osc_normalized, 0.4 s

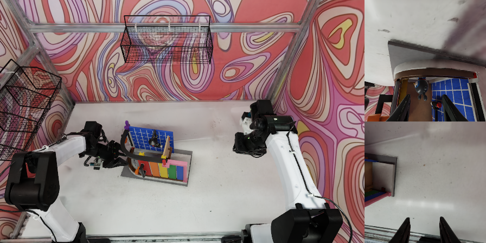R 281 -277 220, 29 18 -94, -2 -98 -19, 35. L 331 186 71, 11 -64 -76, 98 19 -2, 40. Camera -120 -59 872, 64 -1 -77, -1 -100 0

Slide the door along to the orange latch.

[0.000, 0.000, 0.000, 0.000, 0.000, 0.000, 0.15, 0.000, 0.048, 0.013, 0.000, 0.000, 0.000, 0.06]
